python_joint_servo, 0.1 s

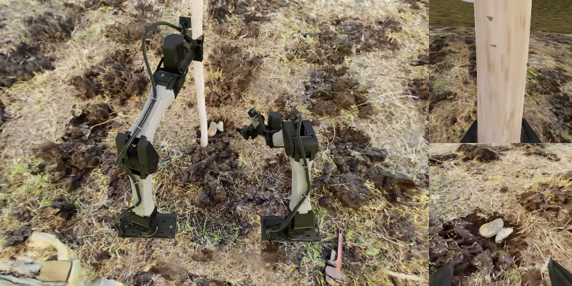R joints 6 139 68 40 -42 -22, 514 -114 173, 57 73 -37, 79 -61 0, 91. L joints -17 116 120 -7 1 -3, 589 96 613, 95 -31 -5, -30 -95 6, 37. Camera -162 7 1170, 49 2 -87, 2 -100 -1
right.servo_j([0.102, 2.427, 1.184, 0.705, -0.732, -0.379])
right.gripper.move(0.091)
left.servo_j([-0.301, 2.022, 2.090, -0.129, 0.018, -0.058])
left.gripper.move(0.037)

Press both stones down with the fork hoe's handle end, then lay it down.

right.servo_j([0.101, 2.434, 1.184, 0.703, -0.735, -0.378])
right.gripper.move(0.092)
left.servo_j([-0.275, 1.967, 2.060, -0.286, -0.019, -0.127])
left.gripper.move(0.000)
